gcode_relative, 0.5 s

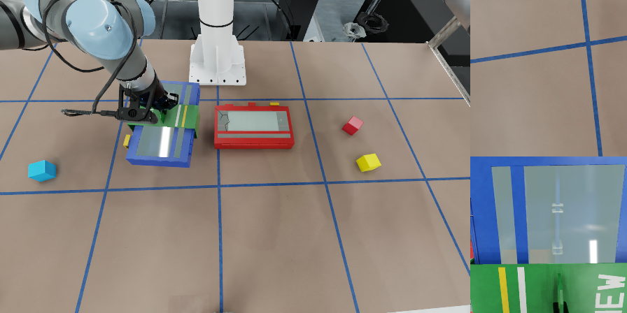R 413 -167 207, -25 2 -97, -9 -100 0, 4. L 465 874 223, -8 18 -98, -16 -97 -17, 88. Camera 803 7 704, -41 7 -91, 5 100 5

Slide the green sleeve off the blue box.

T1 G91 G1 X4.9 Y-11.7 Z-13.8 A-1.0 B-1.4 C-8.5 S0.2
